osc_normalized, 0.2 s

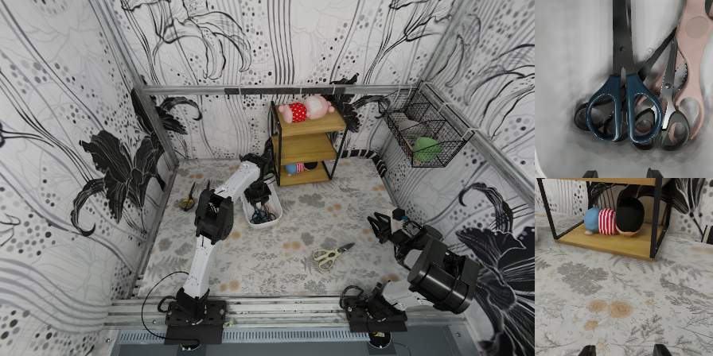R 293 -362 133, 87 47 -16, 48 -88 -2, 36. L 380 97 105, -6 -1 -100, 36 -93 -1, 27. Camera -128 62 893, 64 -1 -77, -1 -100 -1

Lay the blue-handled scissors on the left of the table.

[0.000, 0.000, 0.000, 0.000, 0.000, 0.000, 0.19, 0.002, 0.002, 0.001, -0.004, -0.006, 0.002, 0.40]
